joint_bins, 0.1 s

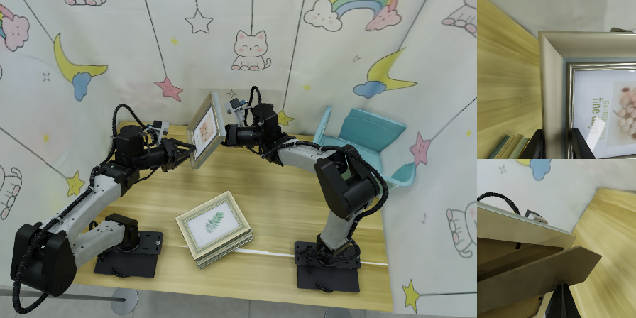R joints 36 102 57 27 -49 49, 299 68 196, 5 98 -21, 44 -21 -87, 0. L joints -14 55 27 -1 43 -63, 250 129 190, 46 -81 -36, 8 -36 93, 27. Camera -162 -40 955, 46 3 -89, 7 -100 1

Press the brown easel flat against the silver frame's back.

129 129 130 127 128 128 0 128 128 128 128 128 128 0
